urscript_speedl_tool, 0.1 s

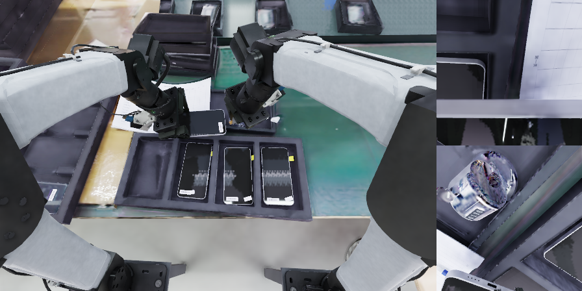R 32 447 322, -27 95 17, 49 29 -82, 11. L -100 457 321, 38 91 16, -8 -14 99, 76. Camera 551, -2 88 48, 100 3 0

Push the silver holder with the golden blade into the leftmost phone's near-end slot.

speedl(in_tool([-0.005, -0.002, -0.007, 0.00, 0.00, 0.00]), a=5) # right
rq_move(255) # right
speedl(in_tool([0.000, 0.000, 0.000, 0.00, 0.00, 0.00]), a=5) # left
rq_move(90) # left
